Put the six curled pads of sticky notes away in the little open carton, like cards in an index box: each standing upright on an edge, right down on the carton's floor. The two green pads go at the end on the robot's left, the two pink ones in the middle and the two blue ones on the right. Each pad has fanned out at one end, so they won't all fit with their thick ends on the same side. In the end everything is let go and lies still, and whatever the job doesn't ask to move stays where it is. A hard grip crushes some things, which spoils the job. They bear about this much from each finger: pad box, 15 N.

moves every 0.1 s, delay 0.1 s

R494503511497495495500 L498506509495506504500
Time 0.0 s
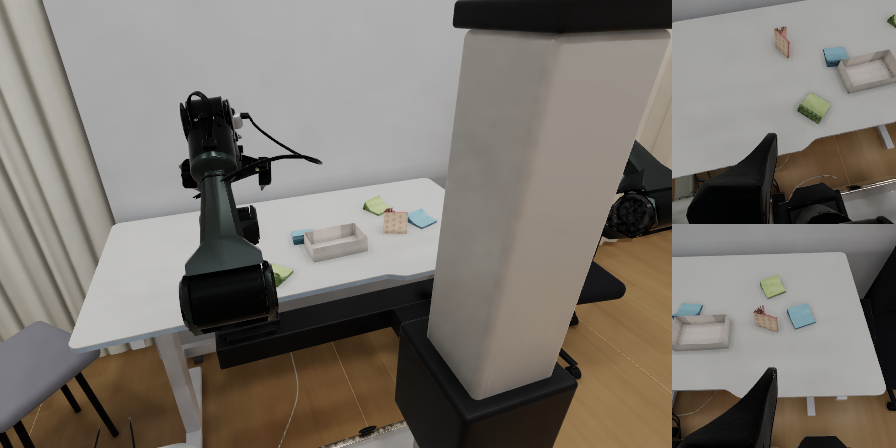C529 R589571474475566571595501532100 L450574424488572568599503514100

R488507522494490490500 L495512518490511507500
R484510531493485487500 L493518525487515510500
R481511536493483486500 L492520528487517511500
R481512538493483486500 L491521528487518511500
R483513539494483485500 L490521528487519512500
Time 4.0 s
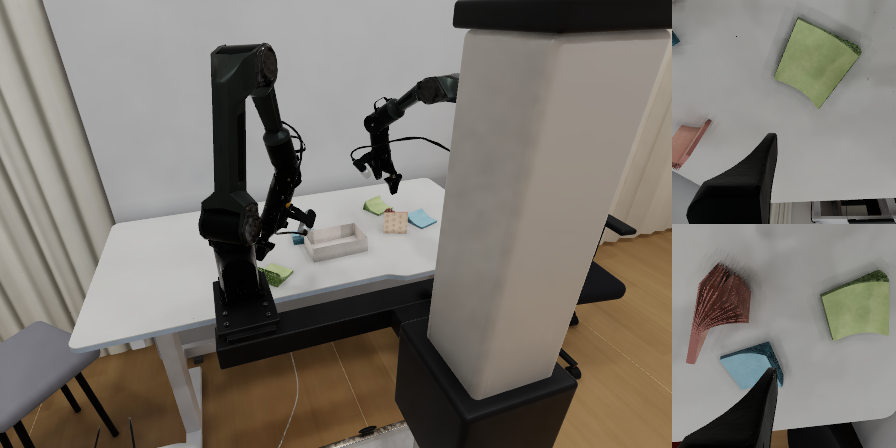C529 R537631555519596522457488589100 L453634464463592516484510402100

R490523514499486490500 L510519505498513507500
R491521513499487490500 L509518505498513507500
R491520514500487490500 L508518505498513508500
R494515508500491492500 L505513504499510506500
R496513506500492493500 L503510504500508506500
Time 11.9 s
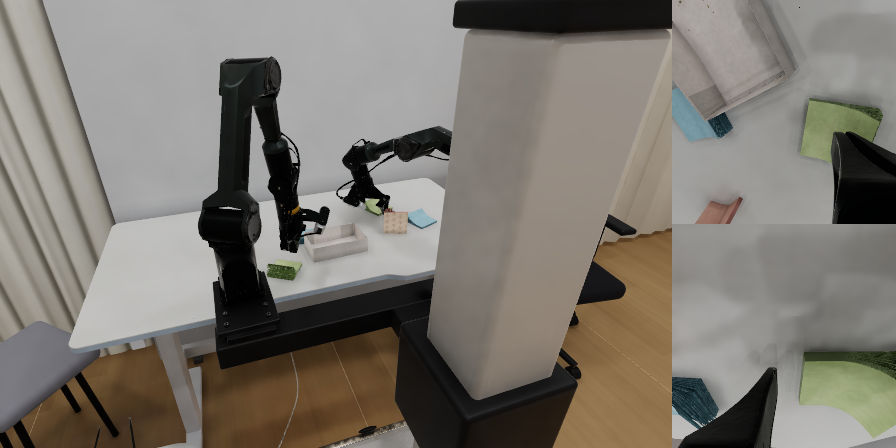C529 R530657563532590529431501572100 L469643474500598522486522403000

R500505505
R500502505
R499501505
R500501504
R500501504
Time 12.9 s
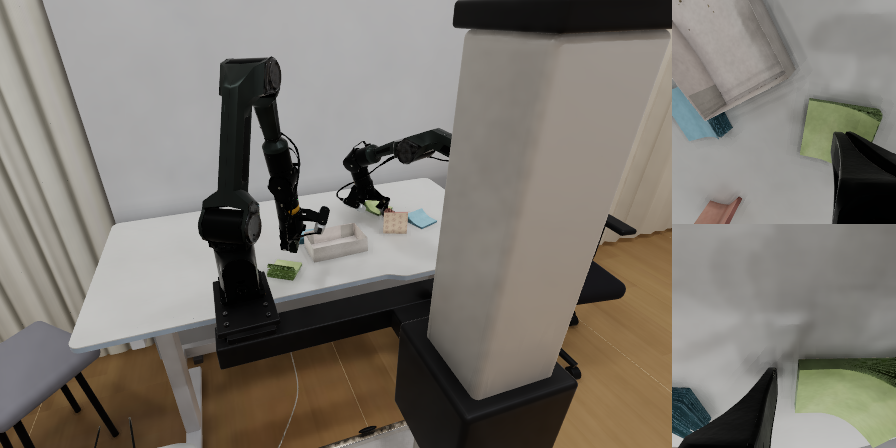C529 R530658564530590530431499572100 L469643474500598522487522403000

hold
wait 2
R500500500500500500460 L496497501501494500540
R500500500500500500460 L491493501502488500540
R500500500500500500460 L487491502503483500540
R501500500500500500460 L484492501503480501540
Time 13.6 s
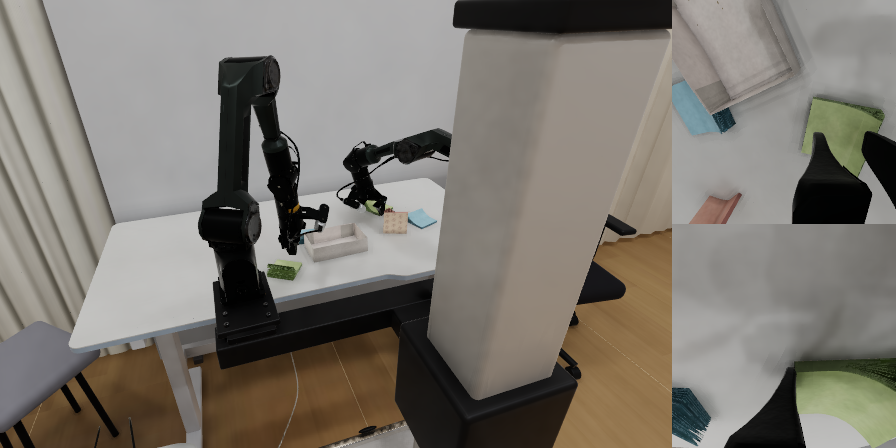C529 R530658565530590530431499572073 L469641475500597524495524403044

R501500500500500500460 L482493501503480502540
R501500500500500500460 L482494501502480502540
R501485500 L482495501502482502523
R501470500 L483496501502482502508
R500468501 L485497500502485502500
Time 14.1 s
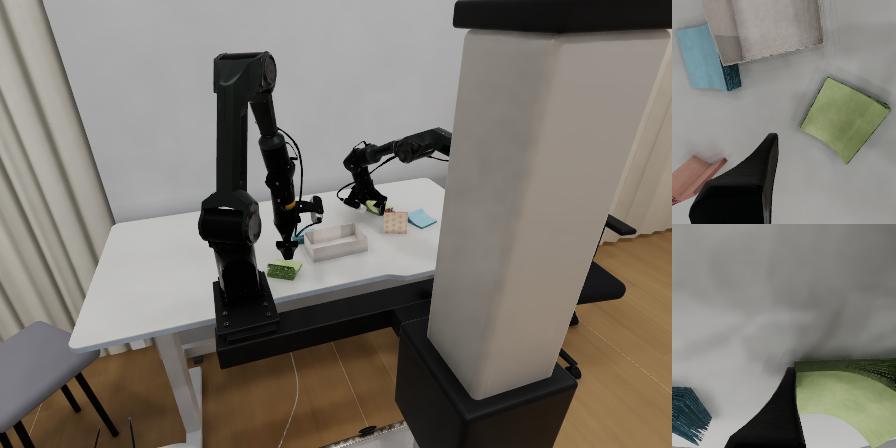C529 R531657564531590529430501572073 L464638476494596526519527406099

R485470497504502508490 L485497500502485502500
R473477490508505515490 L484497501502483502500
R463484483510506520490 L483497501502482501500
R452487480511505524490 L482497502502481501500
R461487486509502518490 L486497502502485501500
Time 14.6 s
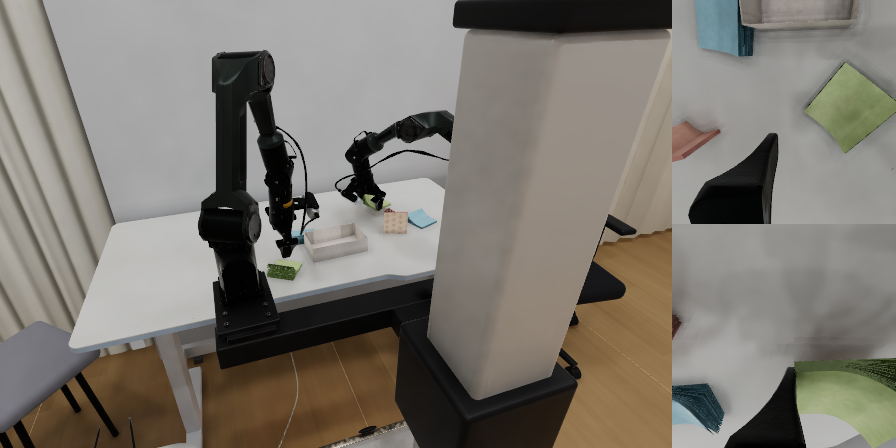C529 R524650559518592535436484575073 L460637477488596527538529412099

R463486485508502518490 L486497503502485501500
R463485483508502520490 L486496504503484501500
R470486487507502517490 L488496505502487501500
R465484484506501519490 L487496506503486500500
R463482480506501522490 L486495507503484500500
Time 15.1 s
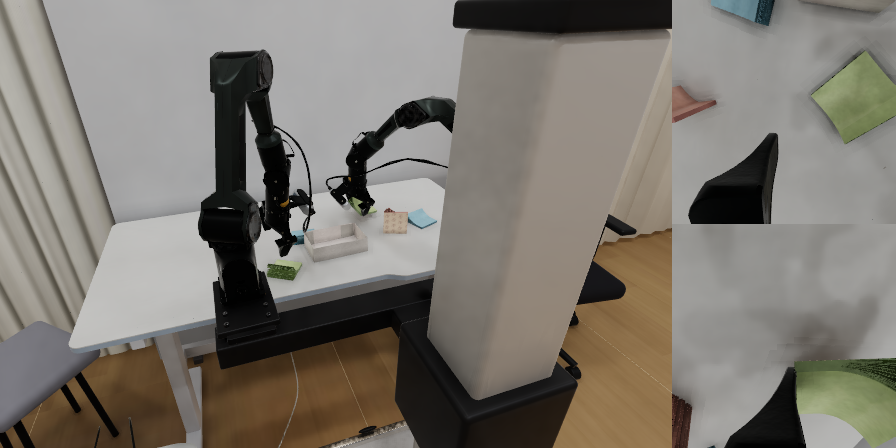C529 R513649552499591542444465575073 L456637477485595526553530421099

R471483485504501518490 L488496506503487500500
R468482483502500520490 L487495506503486500500
R467480480501499522490 L487495506503484500500
R465478476498499525490 L485495507503481499500
R463476474496499527490 L484495507503480499500
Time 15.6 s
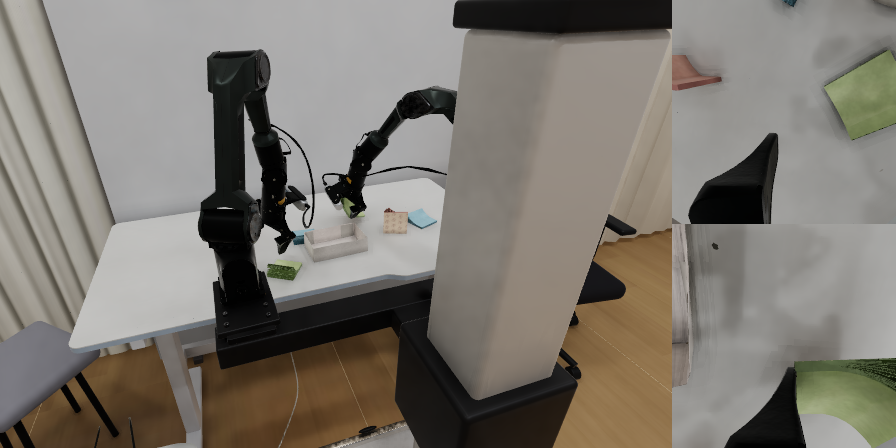C529 R504645543477587543458451576073 L453636478482595525568530433099

R464474474495498527490 L483495507503480498500
R466472474493499528490 L483496506503480498500
R468470474491499527490 L483496506503480497500
R470468474490499527490 L483496506503480497500
R472467473489497526490 L484496506503480497500
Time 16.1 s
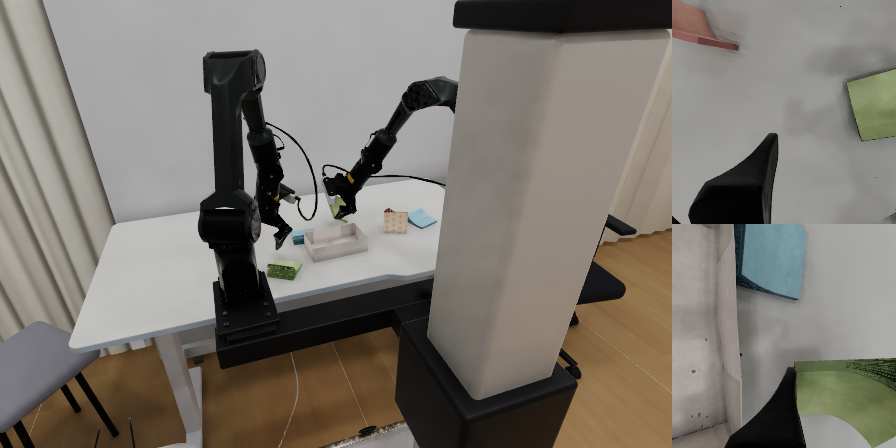C529 R493639532448579532474449582073 L447635479480595523584528454099

R474466473489495525490 L484496506504480496500
R476465473487494523490 L484497505504480496500
R478465471485493522490 L484497505504481496500
R481469468483491519490 L485498506504481495500
R484474466482491518490 L486498506504481494500
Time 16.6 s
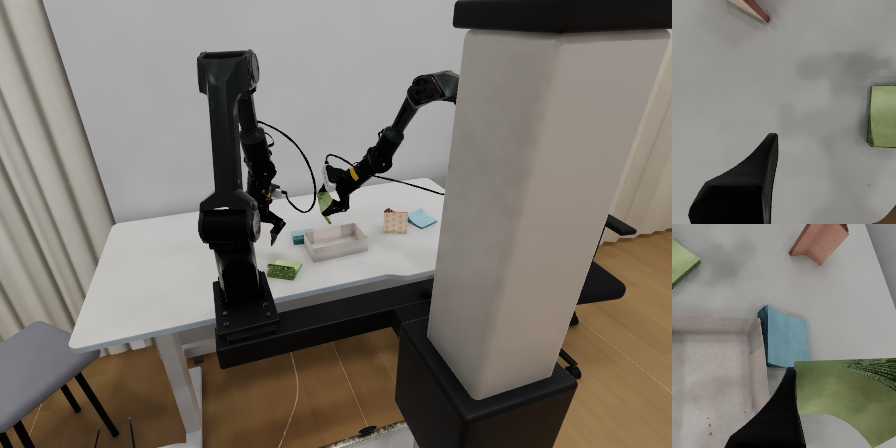C529 R485630520425565513481460590073 L441635480480596521594525478099

R488482464481490515490 L486498506505481494500
R491488463480490513490 L487499507505482493500
R493496464480490511490 L488499507505483494500
R496503466481490508490 L489499507505485494500
R497504471485491506490 L491499506504488495500
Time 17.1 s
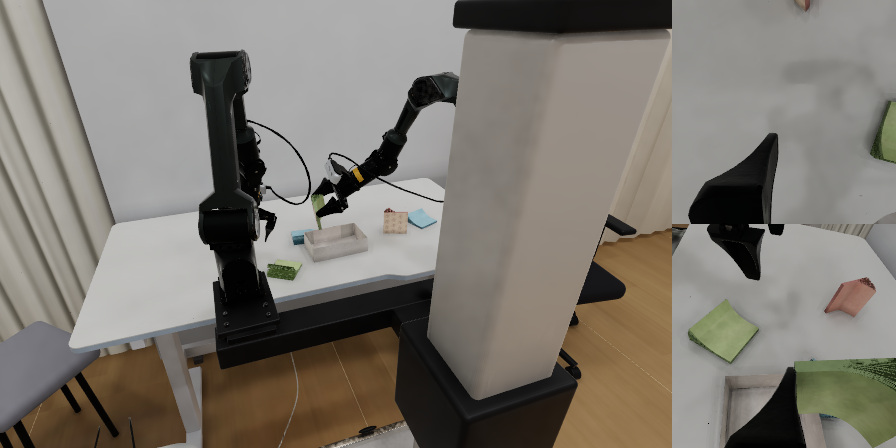C529 R482627505416553487474483595073 L436635480482596521598518502099

R497500483491495505490 L494499505503492497500
R496497488493496505490 L495500505503494498500
R495497491494496505490 L496500505503494498500
R496497490494496504490 L496500505503494498500
R496498491494496504490 L496500504502495498500
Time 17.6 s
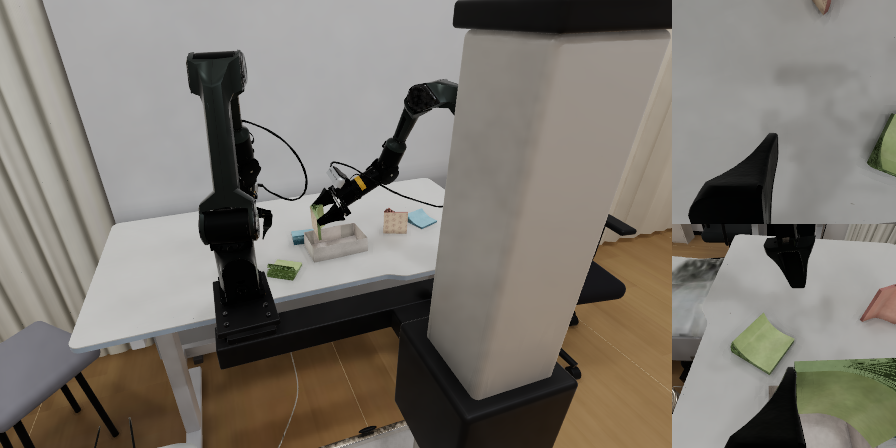C529 R483629498416548475468494594073 L434635481484596523598514513099

R496497492495497504490 L496500504501496498500
R496497492495497504490 L496500504501497499500
R496497493496497504490 L496500504502497499500
R496496494496497504490 L497500504502497499500
R496496496498498503490 L497501504
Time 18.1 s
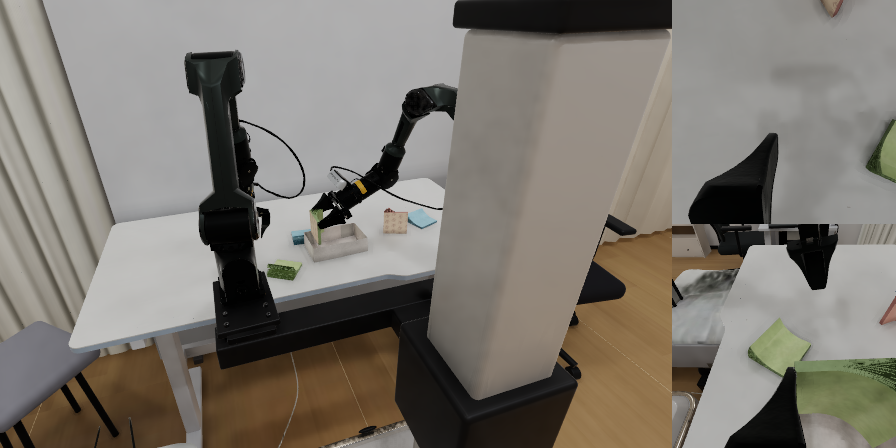C529 R483631495416544468464500593073 L433635481484596523598512519099

R496495499499499503490 L498501503
R496494501 L499501502
R496494501 L499501502
R496494501 L499501502
R496495501 L500501502
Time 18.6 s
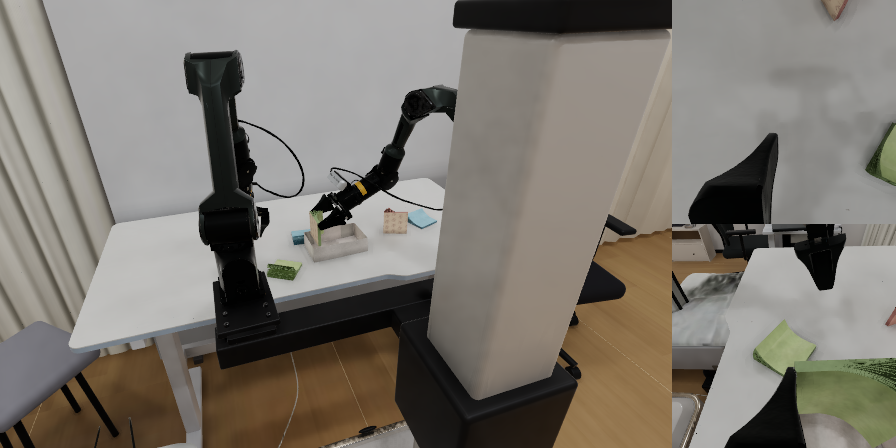C529 R483630494416543467464501593073 L432635482484596524597511519099

R497496501
R498497501
R499498501
hold
hold
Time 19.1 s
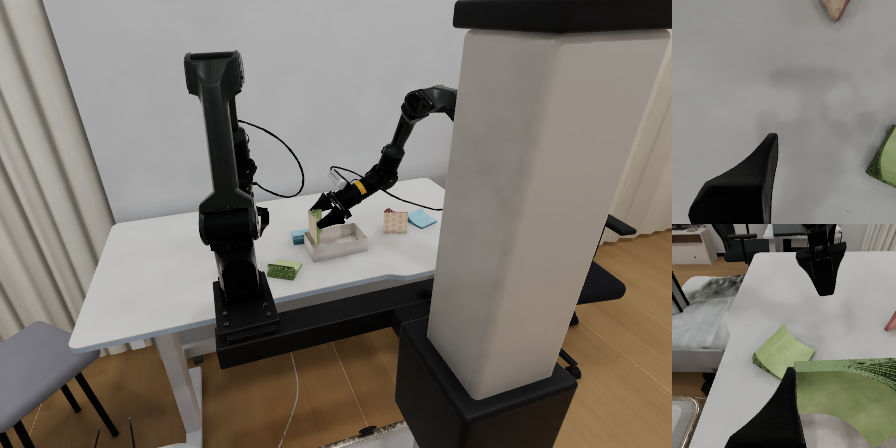C529 R482629494415542467464500593073 L432635482484596524597511519099

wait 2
R500501503
R500503506
R500506506
R500509503
R500514499500501500490
R499518497
R497520498
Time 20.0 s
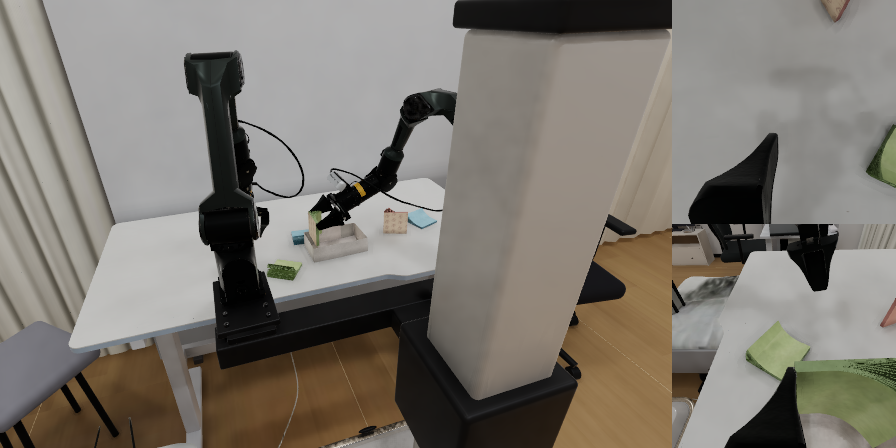C529 R482633496415542468465501594073 L432635482484596524597511519099

R496518499
R495515498500500500490
R496509497
R496508496
R496507496
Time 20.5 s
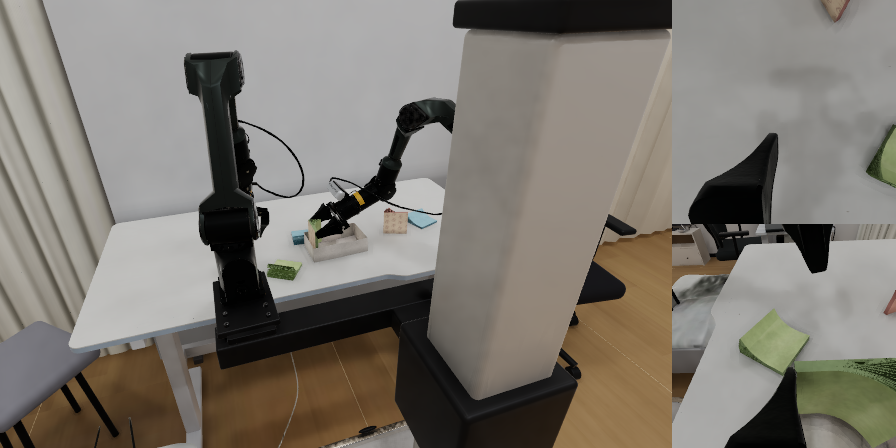C529 R481639496414542469467501594073 L432635482484596524597511519099

R496508496
R496509496
R497509496
R497507497
R498504497
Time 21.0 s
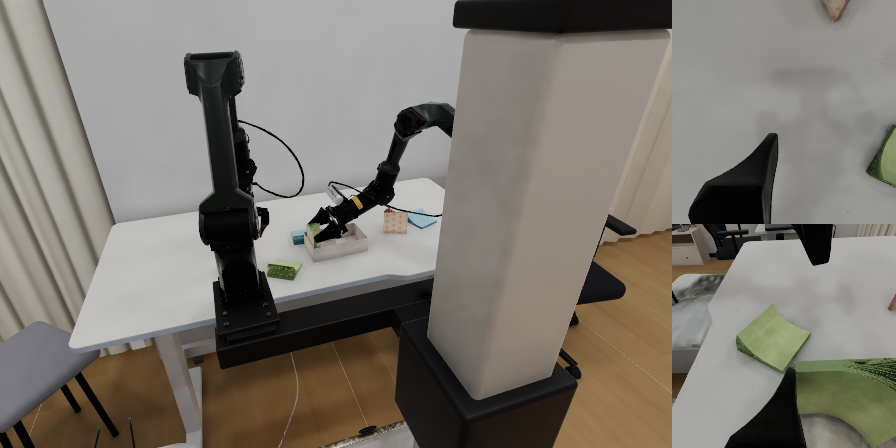C529 R480642496414542469467502594073 L432635482484596524597511519099

R499502497
R499501497
R499501497
R499501497
R499500497
hold
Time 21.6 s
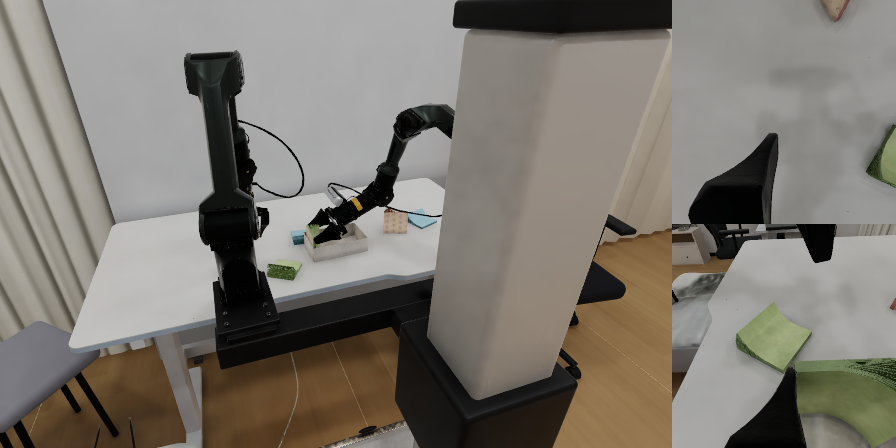C529 R479643495415541469466501594073 L432635482484596524597511519099

hold
hold
hold
R500500500500500499527 L503502499499496499500
R500500500500500500527 L506503499498492499500
R500485500500500500523 L508504498498491498500
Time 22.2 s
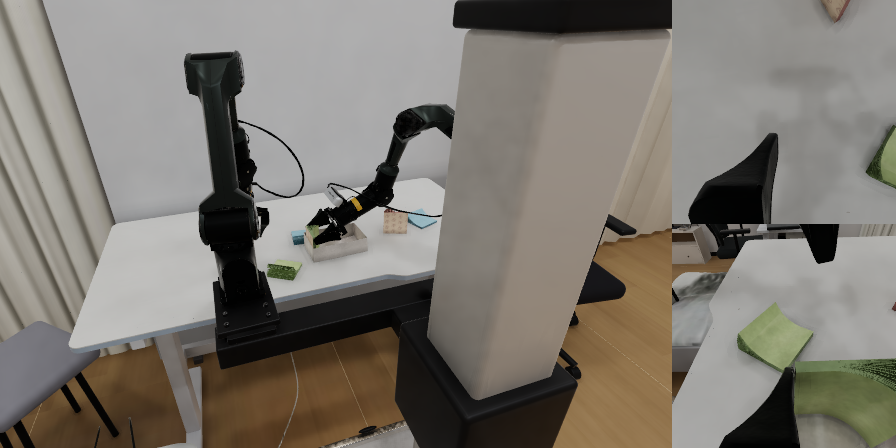C529 R479643495415541469466501594094 L433635483485596524597510521099

R501470501 L509504496498490499500
R501460500 L507504494497491499500
R506471510498508496500 L508504494497490499500
R512487520495515492500 L509504494497489499500
R518501529493521489500 L510504494497488499500
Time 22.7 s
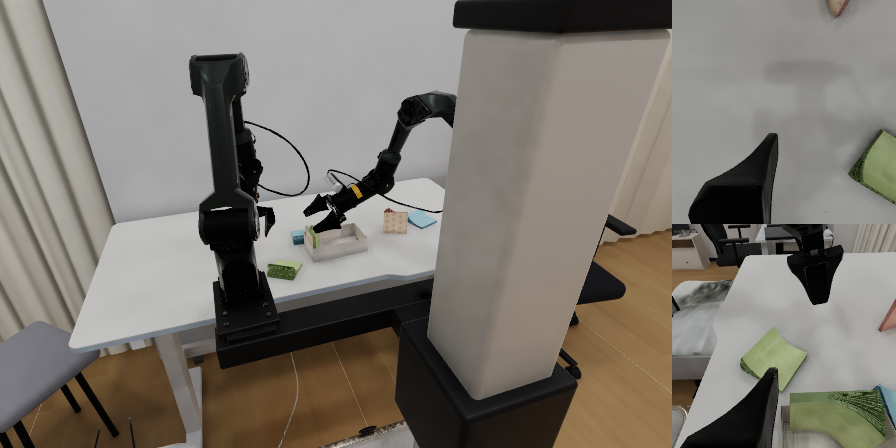C529 R479631497413542472470502595098 L436636482484597521594508533099

R520506535492524489500 L510505494497487499500
R523507540493526490500 L510505494496487499500
R524507542494526490500 L511505493496487499500
R526509542494526490500 L511505493497487498500
R527510542494525490500 L511505492497487498500
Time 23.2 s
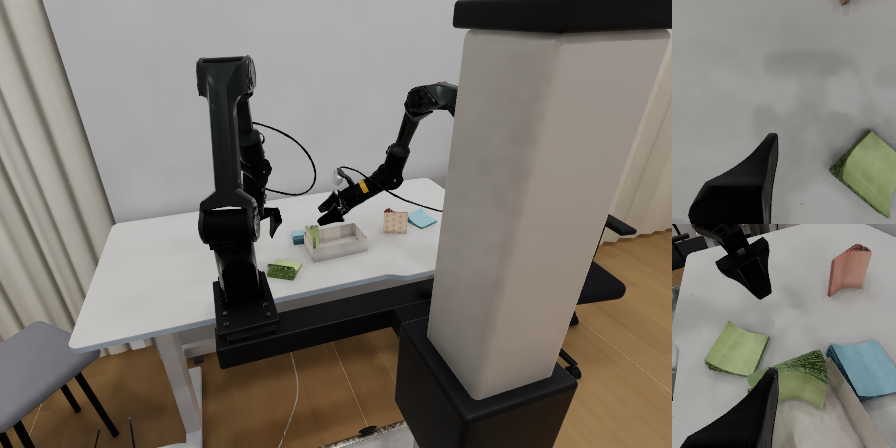C529 R487634510414552496503512599098 L441638481484597515588507548099

R528512541494526490500 L511505492497487498500
R529514540494526490500 L511505492497488498500
R529515539494526490500 L511505492497488498500
R530515539493525490500 L512505493497488498500
R532515538493525490500 L512505493497487498500
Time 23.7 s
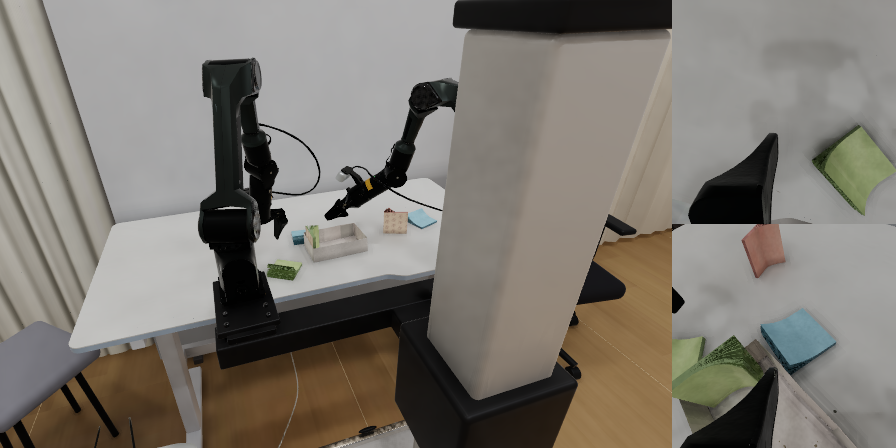C529 R496640525424563520538517591098 L445640480485598511579505561099

R532514538493526490500 L512505492497487497500
R533512539494526491500 L511505492497487497500
R533510539494525491500 L511505491497488497500
R535510538493524491500 L511504492497488497500
R536510537492524490500 L512504492497488497500
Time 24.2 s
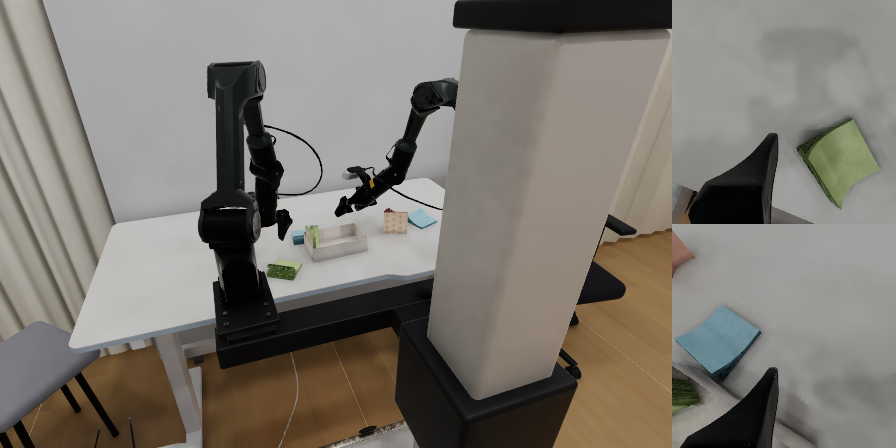C529 R508645539443573536568517572098 L450642479488599508568502573099

R527508525494517493500 L508503493497492499500
R529508523493517493500 L508503493497492499500
R532509524492518492500 L508503492497491498500
R528508520493515493500 L507503493497492498500
R533508520491516493500 L508503492497492498500
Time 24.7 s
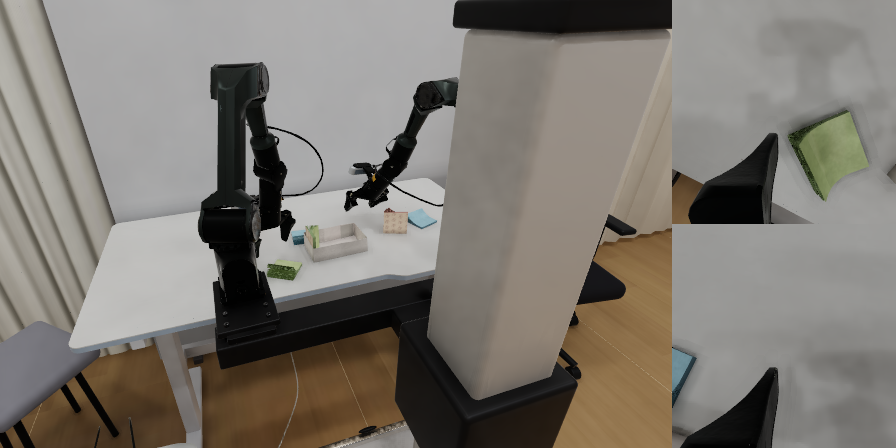C529 R517646550459581543584515552098 L453643478491599506559501580099

R537508520490517492500 L509503492497491498500
R531507516491515493500 L508502493498492499500
R535506517491515492500 L508502493498492498500
R539506517490516492500 L508502492497491498500
R533505513492514493500 L507502493497493498500
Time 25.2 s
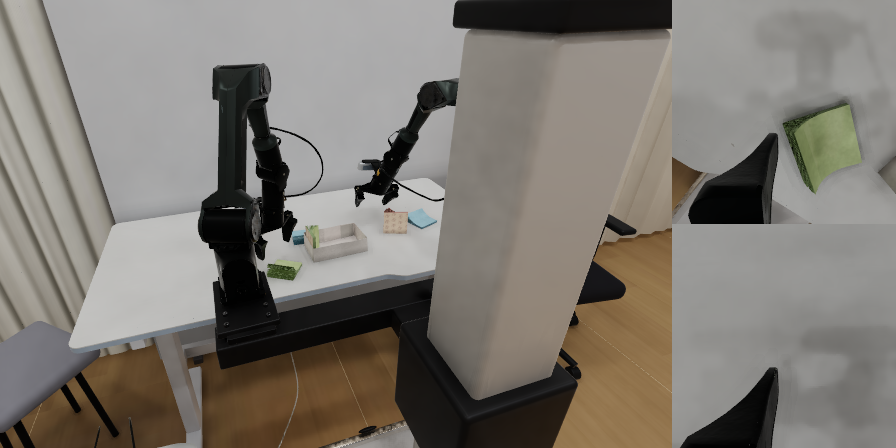C529 R528647558474588541594512533098 L455644477493600504551500586099

R538504513490516494500 L508502493498492498500
R542502513489518494500 L508503492498491498500
R535502509491514494500 L507502492498492498500
R539500508489515495500 L509504492497492498500
R542500506487517497500 L510505492498491497500
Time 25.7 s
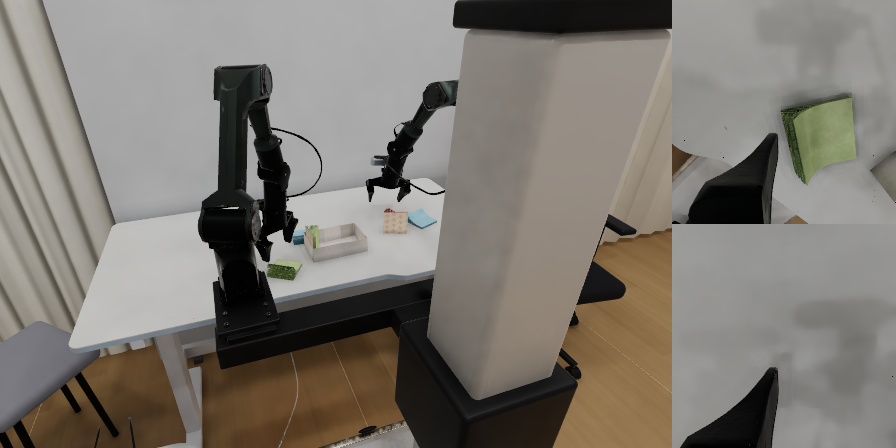C529 R541647564488593535599508512098 L458645476495600503542499591099

R532500503489514498500 L508504493498493498500
R536499500487515499500 L509505494498492497500
R538498498485516500500 L510507494498491497500
R539498493482518502500 L512510494499489496500
R540497491481519504500 L513511496500488496500
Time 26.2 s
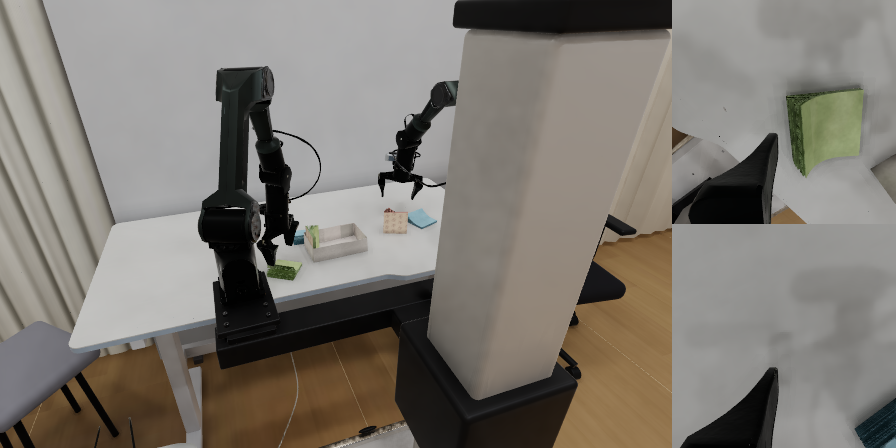C529 R554645566494597522599509488098 L460647475498600500530500595099

R536498486481519506500 L510508497500492497500
R531499483481518507500 L507504496499496498500
R527500480481518507500 L504502496
R524500478480518507500 L503501496
R521500476480518508500 L503501496
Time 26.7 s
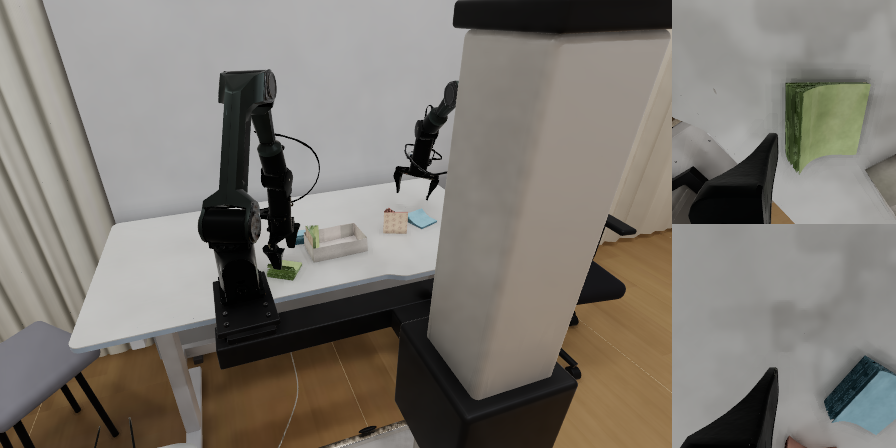C529 R565643562488599503591512461098 L462649475500600501523499597099

R519501474480518508500 L503501497
R517502474480518508500 L502501497
R515503474479518508500 L501500497
R512505475480517508500
R509506477482516507500
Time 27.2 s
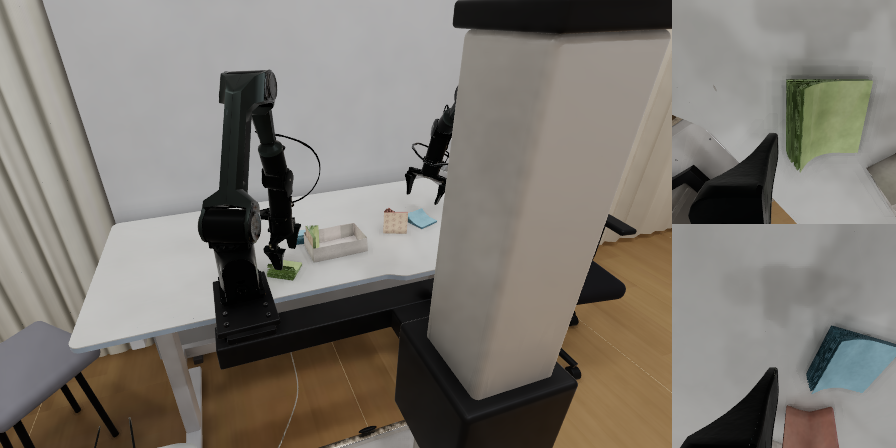C529 R571643555475595484577510437098 L463649474501600501523499597099

R506506480485513506500
R504506483487510505500
R503505485489508505500
R503505486490508505500
R503505487490508504500
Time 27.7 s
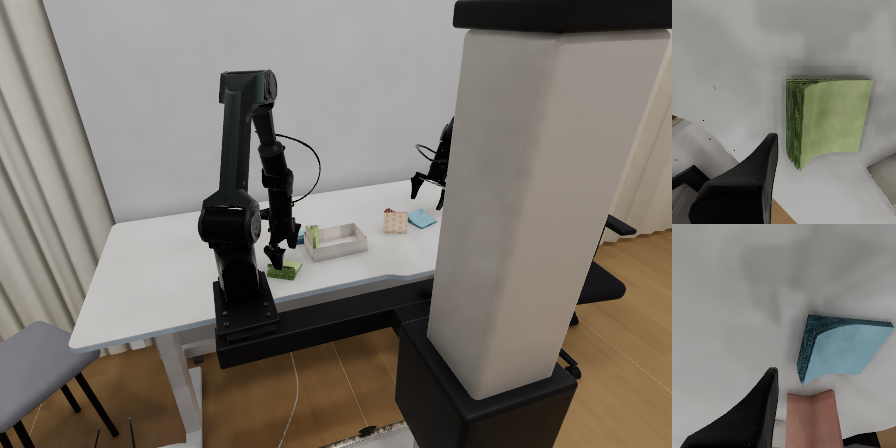C529 R572646550466591476567506426098 L463649474501600501523499597099

R503506486489508504500
R503505487490506503500
R503502490493503502500
R502500492495502501500
R502499494496501501500
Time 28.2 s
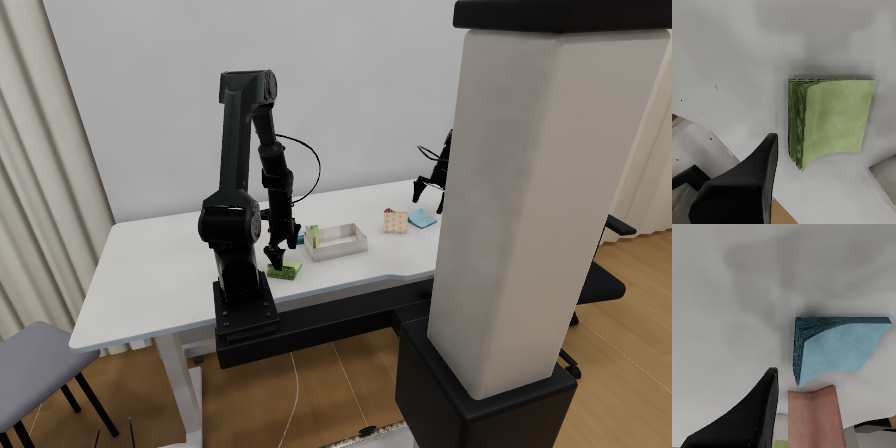C529 R573648548461588472562503422098 L463649474501600500523499597099

R502499494496501501500
R502499494496501501500
R502499494497501500500
R501500496
R500500498
